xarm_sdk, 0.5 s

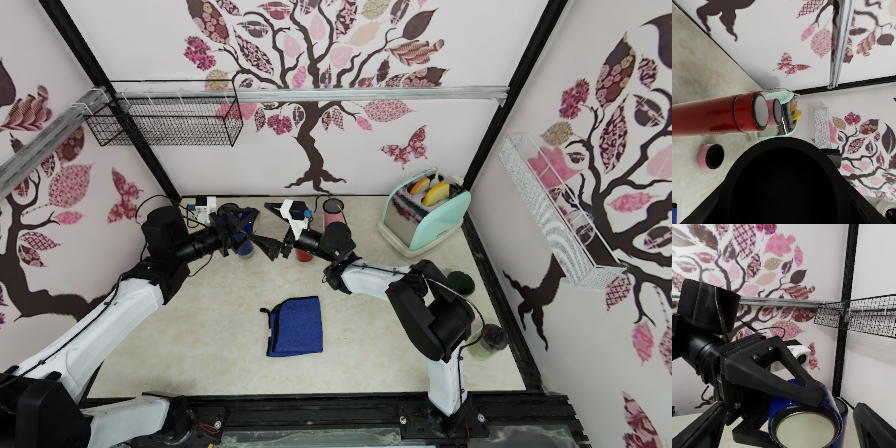R 361 108 309, 25 92 31, 96 -27 4, 91. L 384 143 283, 65 -73 -20, -3 -29 96, 64. Camera -58 -56 798, 64 -1 -77, -2 -100 0
right.set_servo_cartesian([360.7, 107.7, 308.6, 6.6, -72.0, -112.1])
right.set_gripper_position(847)
left.set_servo_cartesian([384.3, 142.5, 283.2, 101.7, -12.0, 39.4])
left.set_gripper_position(595)

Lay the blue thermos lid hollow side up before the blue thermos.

right.set_servo_cartesian([361.7, 83.7, 276.2, -3.5, -76.4, -103.1])
right.set_gripper_position(850)
left.set_servo_cartesian([379.2, 188.3, 178.2, 118.4, -38.5, 35.2])
left.set_gripper_position(216)
